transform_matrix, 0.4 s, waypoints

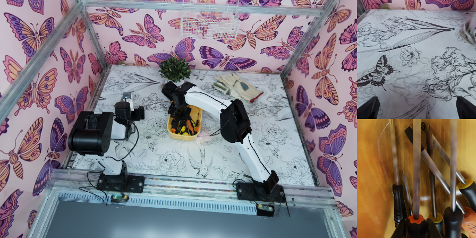R 339 72 37, 12 8 -99, -26 -96 -11, 21. L 379 317 61, 89 5 -45, 5 -100 -1, 88. Camera -198 48 854, 55 2 -84, 6 -100 1
right matrix: 0.959 -0.256 0.121 0.339 -0.267 -0.960 0.082 0.072 0.095 -0.111 -0.989 0.037; gripper: 0.021
left matrix: 0.450 0.053 0.892 0.379 0.011 -0.998 0.054 0.317 0.893 -0.015 -0.450 0.061; gripper: 0.088

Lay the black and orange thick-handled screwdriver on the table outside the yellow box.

right matrix: 0.959 -0.257 0.120 0.337 -0.267 -0.960 0.080 0.069 0.095 -0.108 -0.990 0.058; gripper: 0.000
